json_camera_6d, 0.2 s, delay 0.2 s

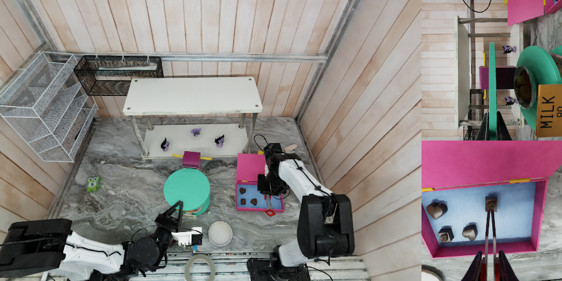R 223 207 869, 0 58 82, 99 12 -8, 19. L -102 215 719, 40 -70 59, -1 64 77, 6. Camera 882, 1 -63 -78
{"right": {"position": [0.223, 0.207, 0.869], "rotation": [0.140, -0.807, 0.574, 0.990, 0.116, -0.078], "gripper": 0.019}, "left": {"position": [-0.102, 0.215, 0.719], "rotation": [0.918, 0.311, -0.245, -0.011, 0.638, 0.770], "gripper": 0.006}}

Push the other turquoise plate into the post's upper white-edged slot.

{"right": {"position": [0.223, 0.207, 0.869], "rotation": [0.140, -0.807, 0.574, 0.990, 0.116, -0.078], "gripper": 0.013}, "left": {"position": [-0.101, 0.213, 0.723], "rotation": [0.918, 0.317, -0.238, -0.021, 0.638, 0.770], "gripper": 0.000}}
